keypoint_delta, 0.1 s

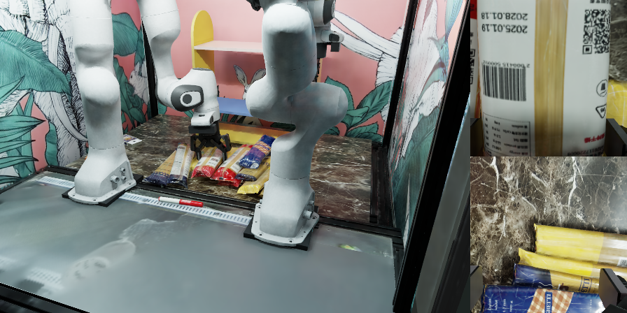R 260 293 1203, 1 100 -3, -31 -3 -95, 85. L -82 554 1202, 8 100 -2, -97 9 21, 85. Camera 598, 0 41 91, 100 0 0

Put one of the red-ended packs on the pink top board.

L500500500506499499495500501
